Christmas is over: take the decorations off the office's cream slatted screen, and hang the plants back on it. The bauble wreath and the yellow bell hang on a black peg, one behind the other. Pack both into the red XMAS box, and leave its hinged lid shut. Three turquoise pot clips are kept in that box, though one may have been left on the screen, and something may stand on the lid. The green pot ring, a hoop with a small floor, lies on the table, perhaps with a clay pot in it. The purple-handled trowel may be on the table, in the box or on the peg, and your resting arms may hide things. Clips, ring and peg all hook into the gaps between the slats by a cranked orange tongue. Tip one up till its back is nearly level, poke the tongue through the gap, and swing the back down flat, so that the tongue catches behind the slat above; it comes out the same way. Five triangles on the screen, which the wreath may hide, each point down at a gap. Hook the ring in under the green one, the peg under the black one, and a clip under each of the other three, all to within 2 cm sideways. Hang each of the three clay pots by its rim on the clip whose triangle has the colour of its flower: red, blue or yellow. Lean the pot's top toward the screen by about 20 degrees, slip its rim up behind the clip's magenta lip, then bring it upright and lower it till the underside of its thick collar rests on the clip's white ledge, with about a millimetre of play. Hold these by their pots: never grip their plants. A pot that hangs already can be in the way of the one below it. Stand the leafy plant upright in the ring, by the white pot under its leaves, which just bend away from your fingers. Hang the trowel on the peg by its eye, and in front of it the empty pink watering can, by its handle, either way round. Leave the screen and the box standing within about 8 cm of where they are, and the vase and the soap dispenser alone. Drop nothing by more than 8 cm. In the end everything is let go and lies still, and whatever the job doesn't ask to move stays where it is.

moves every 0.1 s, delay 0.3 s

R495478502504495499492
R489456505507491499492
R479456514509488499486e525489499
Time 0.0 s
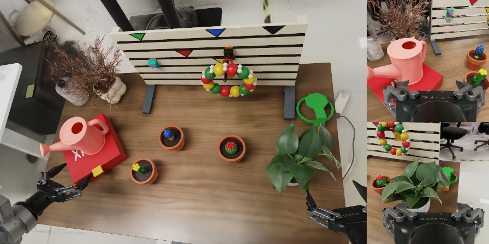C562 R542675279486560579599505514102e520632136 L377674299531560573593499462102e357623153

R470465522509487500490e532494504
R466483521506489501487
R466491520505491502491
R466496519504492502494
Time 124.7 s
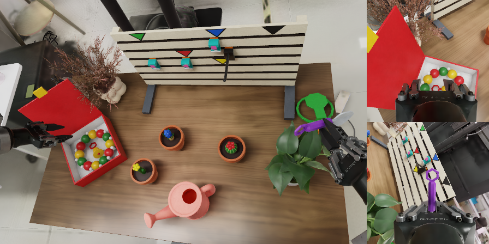C562 R537640303470526592540416537016e575578155 L358676330535585539570504428051e314556231

L496486511506516507505
L495486511505515508500
L497486510504516508500
L498485512505516508500
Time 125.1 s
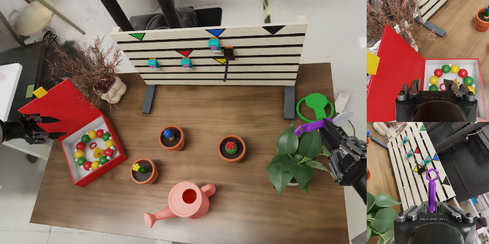C562 R537640303470526592540416537016e575578155 L357672333535586536549516414053e314555232

L498486512504515508500
L499486510503516508500e499506505
L499485512504516508500e499506505
L499486511503515509500
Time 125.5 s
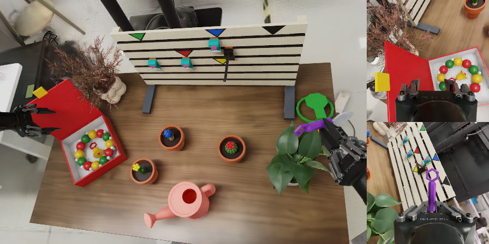C562 R537640303470526592540416537016e575578155 L355667336533588533525526407055e315555234

L500485510503515509500
L500484510503516509500
L499485509502516510500
L499485509502515511500
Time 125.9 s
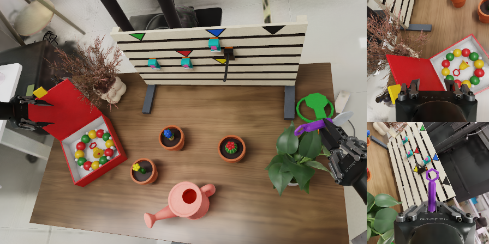C562 R537640303470526592540416537016e575578155 L354663339529591529502530405055e315556236

L499484509502515511500
L499485509501515510500
L498485509501515511500
L497485509502515511500
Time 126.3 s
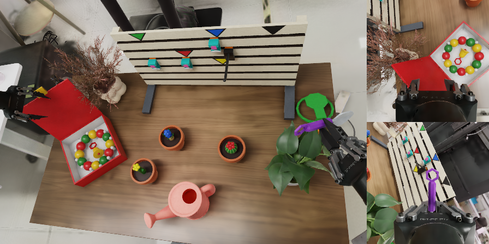C562 R537640303470526592540416537016e575578155 L353656343520594526473531409055e318550242

L498484509502515511500
L497485508501514511500
L498485509502515512500
L497485509502515512500
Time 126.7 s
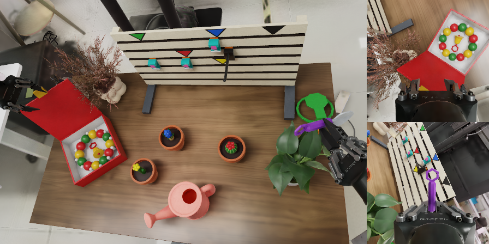C562 R537640303470526592540416537016e575578155 L352651345512596524451526417055e323543246

L500486508501515511500
L499485507501515511500
L499485507501515511500e508491503
L500485506501514511500
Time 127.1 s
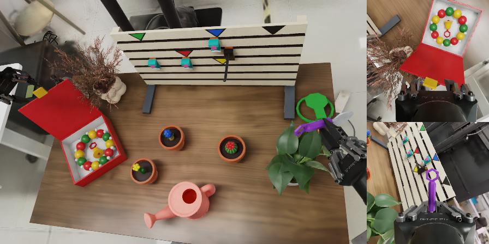C562 R537640303470526592540416537016e575578155 L349645349498597524429516431055e328536250

L501484505501514512500
L502491502500509507500
L504497500500503501500
L502499500
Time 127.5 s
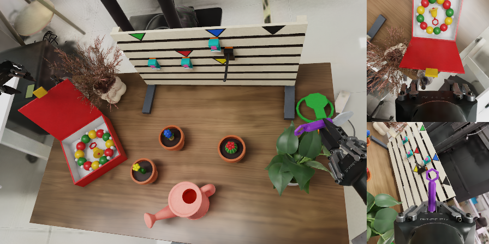C562 R537640303470526592540416537016e575578155 L347639352486595527415502448055e332533252

L502499500
L502499500
L502499500
hold
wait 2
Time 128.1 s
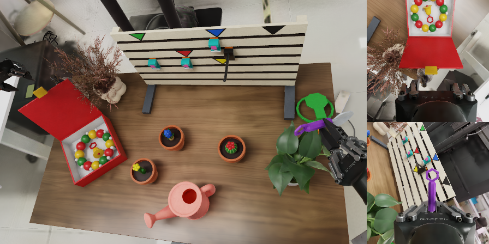C562 R537640303470526592540416537016e575578155 L347637352484595527412499452055e333531252

L500512502
L499521504
L498524503
L498513503
L498509504
L498510505
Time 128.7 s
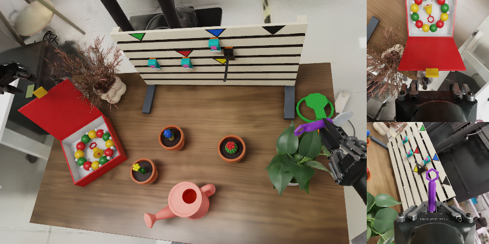C562 R537640303470526592540416537016e575578155 L347643353485595527412499452055e333533254

L498511503
L498509503
L499507503
L499506503
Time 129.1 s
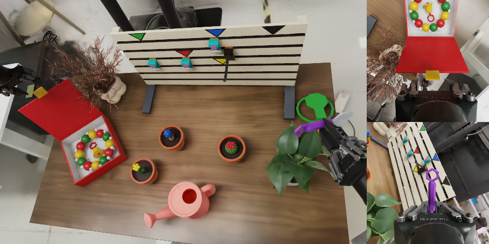C562 R537640303470526592540416537016e575578155 L347647354485595527412499452055e333534256

L499505503
L498505503
L498505503
L499504502
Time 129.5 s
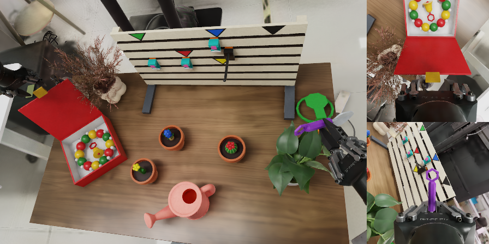C562 R537640303470526592540416537016e575578155 L346650355485595527412499452055e333536258

L500502502500499500460
L500500502500499500460
L499499501500500500460
L500499501501500500468
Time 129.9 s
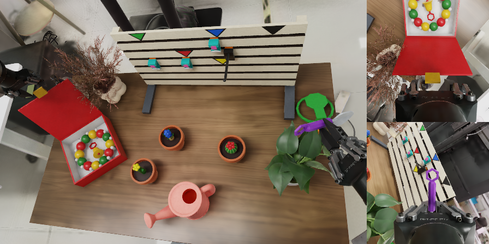C562 R537640303470526592540416537016e575578155 L346652355485595527412500452050e333536259

L500499501501500500467
L500499501500500500467
hold
hold
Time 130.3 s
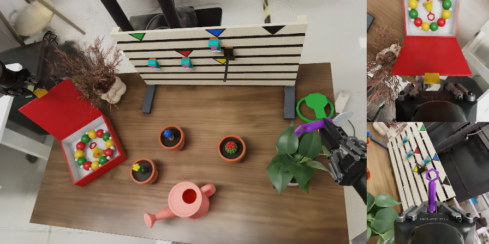C562 R537640303470526592540416537016e575578155 L346652355485595527412500452034e333536259

hold
hold
L507497489498500499490
L513494477496500498490
L517495470495501497490
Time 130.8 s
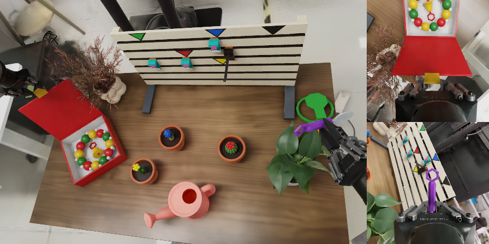C562 R537640303470526592540416537016e575578155 L346652355485595527412500452034e333536258

L518498469495501497490
L517502468494500497490
L518503467494500497490
L518507466494501497490
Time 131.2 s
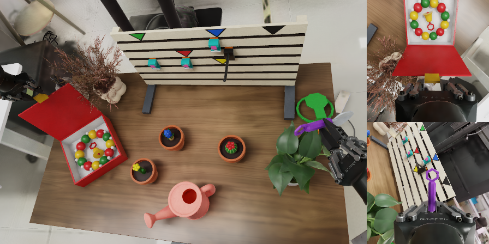C562 R537640303470526592540416537016e575578155 L350650347487597523413499452034e332535255

L518509466494501497490
L518512465494500496490
L518514465494500496490
L518517466493500496490
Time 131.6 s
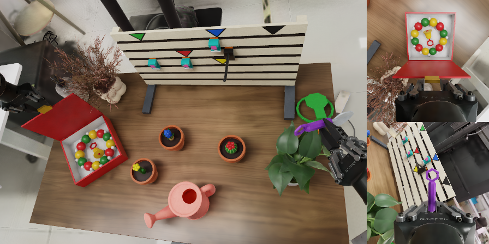C562 R537640303470526592540416537016e575578155 L356650336490598516413499451034e331533251

L518519466493501496490
L517522468494501497490
L516523469495500497490
L515525470496500497490
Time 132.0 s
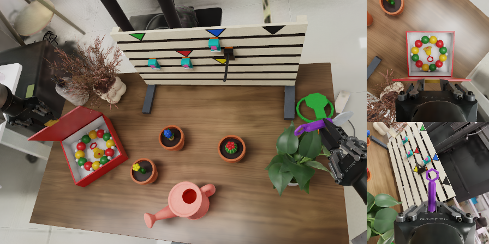C562 R537640303470526592540416537016e575578155 L362653326494599510413499451034e330533249

L515526471496500498490
L514527474496500498490
L513527476496500498490e494514507
L511528478497500498490
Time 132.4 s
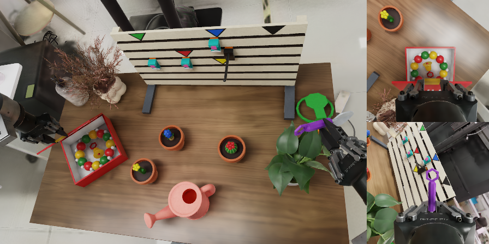C562 R537640303470526592540416537016e575578155 L368662314497600504413499452034e328536249

L510529480497501498490
L509530482497501498490
L509530483497500498490
L507531486497500498490
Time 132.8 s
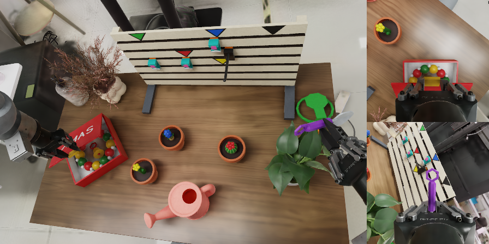C562 R537640303470526592540416537016e575578155 L373672306499600500413499452034e327541252

L506531488497500498490
L504519492
L502516494
L502518495498500500490
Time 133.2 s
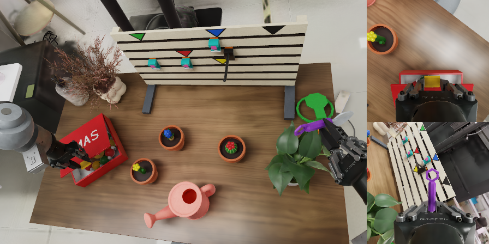C562 R537640303470526592540416537016e575578155 L376684301501600497412500452034e327546258

L502519495
L501511497
L501509497
L501510497499500499490
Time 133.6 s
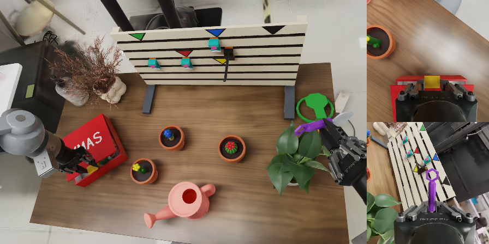C562 R537640303470526592540416537016e575578155 L377691299502600495412499452034e328549263

L501510497
L500508498
L500507498
L500506498
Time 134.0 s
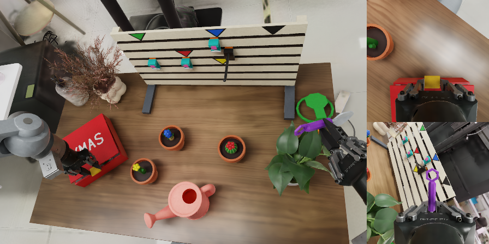C562 R537640303470526592540416537016e575578155 L377695298502600494412499452034e329551266

L501506498
L501507498
L500505498
L500502498
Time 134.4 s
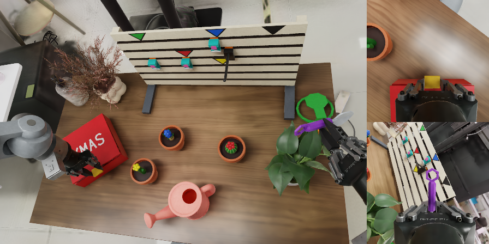C562 R537640303470526592540416537016e575578155 L377698298503600494412499452034e329553267

L500501498
L500501498
L500501498
L500501498
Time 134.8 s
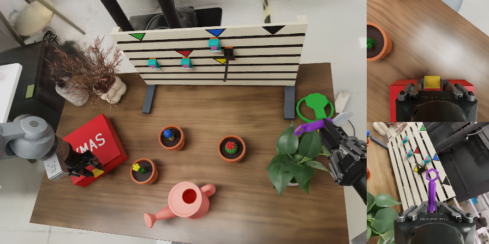C562 R537640303470526592540416537016e575578155 L377699298503600494412499452034e329553268

L500501498
hold
hold
L500501499499500499525
L500501499499500499525
L500501499499500500523
L499500500500500501508
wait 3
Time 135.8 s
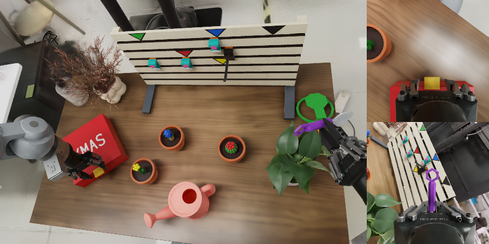C562 R537640303470526592540416537016e575578155 L378699298503600493412500452057e329553268

L500483501
L499466503
L500459504500500499483
L499461502500500499483
L499461503500500500477
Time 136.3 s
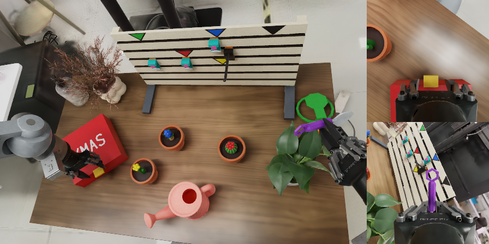C562 R537640303470526592540416537016e575578155 L377695298503600493412499452058e329551265

L499460502500500500486
L499476502501500500492
L500494501
L500502497
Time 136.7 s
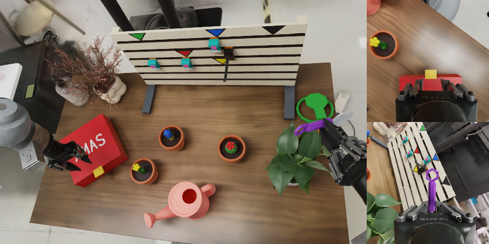C562 R537640303470526592540416537016e575578155 L377678299503600492412499452036e326545256

hold
hold
hold
L502501499499499499500e499501500
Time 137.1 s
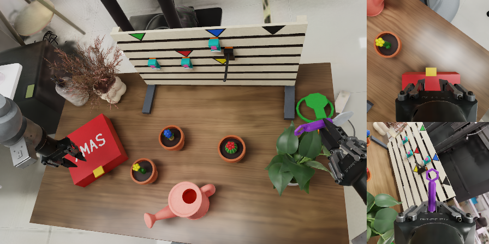C562 R537640303470526592540416537016e575578155 L377674300503600493412500452032e326543253

L508502498499495496500e496505497
L516502499499491491500e491510493
L525501500498487486500e487515489
L532499502498483482500e484521486
L539497507497479479500e482527484
L545493511496476476500e481534483
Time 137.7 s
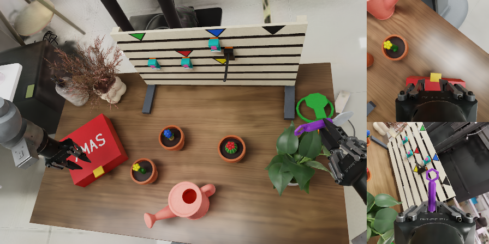C562 R537640303470526592540416537016e575578155 L381675298510599492416505447032e324545252

L547487519495473473500e481539481
L549481525494471470500e482544480
L546476533493470469500e485549480
L542472539491469467500e488554481
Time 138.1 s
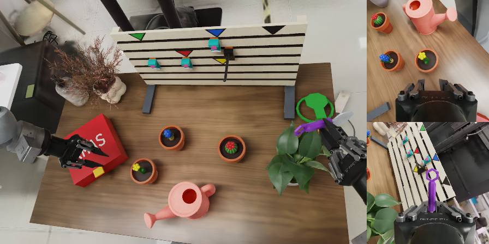C562 R537640303470526592540416537016e575578155 L400673301547588497445527421032e316558244

L536469545489468466500e492558482
L528470548487468466500e497562483
L523472550484470465500e503565487
L515478550481471466500e509565489
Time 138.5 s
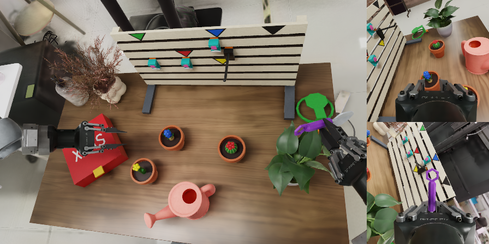C562 R537640303470526592540416537016e575578155 L420662315580557518500530405032e311579236

L513486549479473467500e515564494
L515493543477477467500e521563497
L518501537475480468500e526561500
L523507532474484469500e531558503
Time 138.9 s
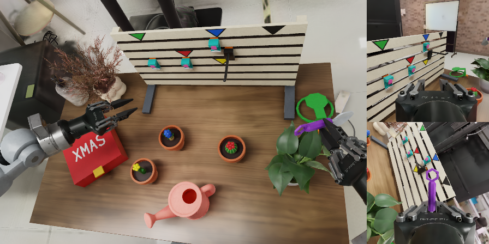C562 R537640303470526592540416537016e575578155 L429650336586521547549493413032e313606231

L531511525474488471500e535554506
L538515518474492473500e538548508
L546513510474496475500e539543509
L551512505475499478500e540538510
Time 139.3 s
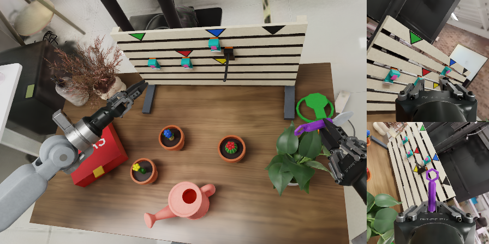C562 R537640303470526592540416537016e575578155 L436650349577504564555445437032e322628231

L553507499478502480500e538531511
L554504495480503482500e536526511
L551502492483504485500e533521510
L546498490486505487500e529517509
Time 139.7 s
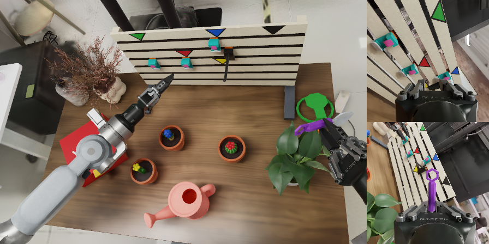C562 R537640303470526592540416537016e575578155 L457656355573501569527408472032e340648235

L537498492489504490500e524512507
L528497494492503493500e518508506
L516499496495502496500e510504504
L505500500e504501502
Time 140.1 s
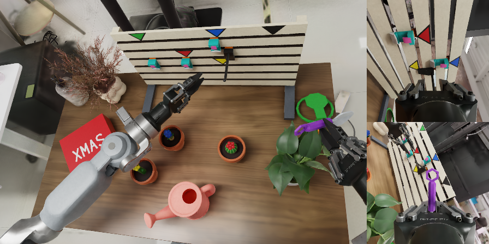C562 R537640303470526592540416537016e575578155 L477656351577499564504400494032e352656239

hold
hold
hold
hold
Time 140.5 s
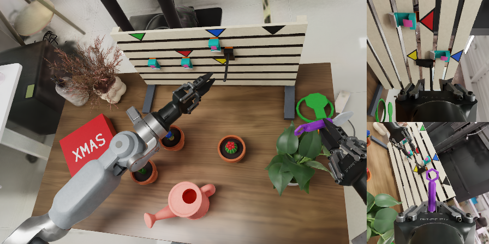C562 R537640303470526592540416537016e575578155 L483655350578499562499400500032e357658240

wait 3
L510499507
L519500514
L522500515
L518503513
L514503510
L508502505
